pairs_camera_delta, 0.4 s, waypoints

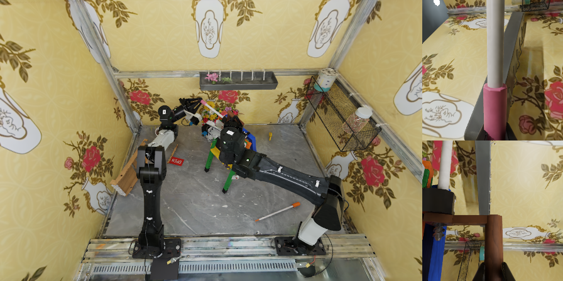R 95 -81 689, 22 -74 64, -2 -65 -76, 15. L -55 -197 868, 86 -51 5, 25 51 83, 16. Camera 889, -1 -65 -76

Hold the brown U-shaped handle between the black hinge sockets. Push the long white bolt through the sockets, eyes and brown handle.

R: position x=-1 y=-3 z=-3 rotation rx=-0.1 ry=-0.9 rz=-1.8 grip=-15 | L: position x=+3 y=-6 z=-1 rotation rx=+3.6 ry=+2.3 rz=+0.8 grip=-16
